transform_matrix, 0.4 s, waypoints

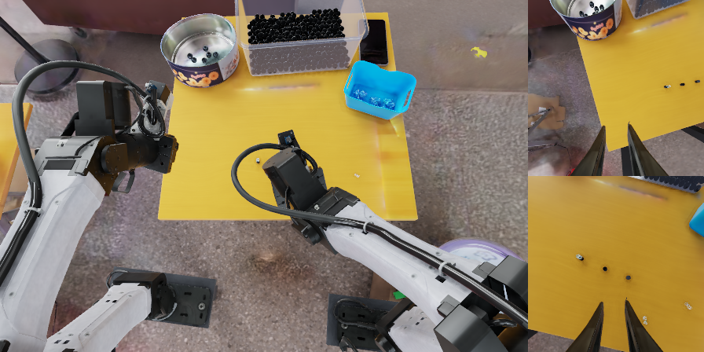R 283 -17 62, 57 15 -81, 36 -93 8, 25. L 292 238 151, 49 -9 -87, -18 -98 0, 26. Camera 55 -5 713, 32 8 -94, 12 -99 -4
right matrix: 0.736 0.363 0.571 0.283 0.340 -0.928 0.153 -0.017 0.586 0.082 -0.807 0.062; gripper: 0.025
left matrix: 0.850 -0.182 0.494 0.292 -0.159 -0.983 -0.088 0.238 0.501 -0.004 -0.865 0.151; gripper: 0.026

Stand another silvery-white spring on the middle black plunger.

right matrix: 0.917 0.367 0.156 0.274 0.363 -0.930 0.060 -0.063 0.167 0.002 -0.986 0.083; gripper: 0.026
left matrix: 0.850 -0.181 0.494 0.292 -0.159 -0.983 -0.087 0.238 0.502 -0.005 -0.865 0.151
